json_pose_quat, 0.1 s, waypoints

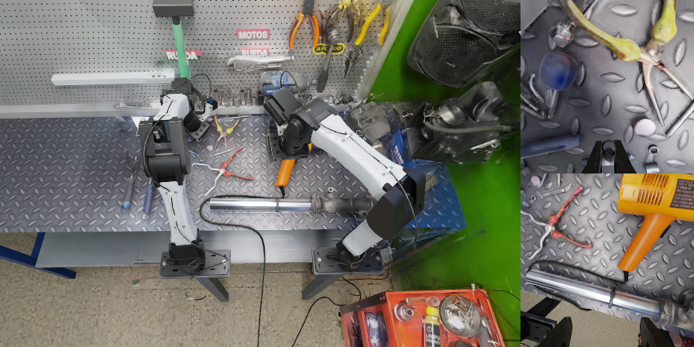R 254 -29 215, 22 18 -96, 17 -97 -14, 59. L 442 239 55, 19 -12 -97, -62 -78 -3, 12. Camera -196 45 949, 47 -2 -88, -2 -100 1
{"right": {"position": [0.254, -0.029, 0.215], "rotation": [0.080, -0.987, -0.078, -0.117], "gripper": 0.059}, "left": {"position": [0.442, 0.239, 0.055], "rotation": [0.024, 0.937, -0.331, 0.110], "gripper": 0.012}}

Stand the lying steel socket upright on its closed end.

{"right": {"position": [0.254, -0.028, 0.215], "rotation": [0.080, -0.987, -0.077, -0.118], "gripper": 0.060}, "left": {"position": [0.424, 0.242, 0.054], "rotation": [0.124, 0.887, -0.364, 0.254], "gripper": 0.000}}
